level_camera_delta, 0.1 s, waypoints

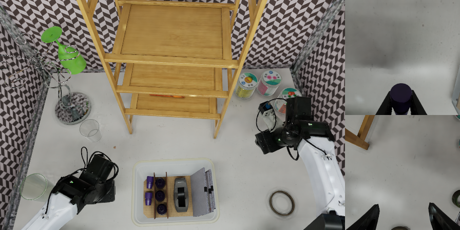R 312 789 326, -10 94 33, 92 -4 40, 71. L -233 869 168, 1 98 19, 100 -2 6, 25. Camera 941, -1 88 47, 100 1 0

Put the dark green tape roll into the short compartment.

R540517506482488488507 L521463480497496503496
